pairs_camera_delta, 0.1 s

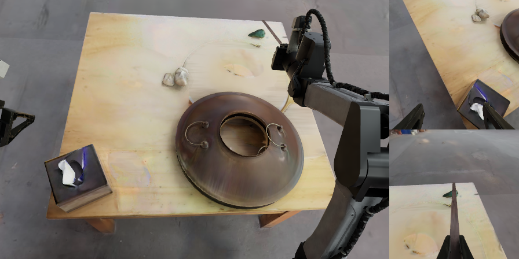R 265 -244 795, 0 -65 76, 100 6 6, 11. L -345 -33 512, 24 -18 95, 90 40 -15, 69. Camera 704, 9 -50 -86

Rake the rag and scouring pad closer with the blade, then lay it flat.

R: position x=+1 y=+12 z=+20 rotation rx=-0.4 ry=-0.2 rz=-0.3 grip=-11 | L: position x=+0 y=+0 z=+0 rotation rx=+0.0 ry=-0.1 rz=+0.0 grip=+1
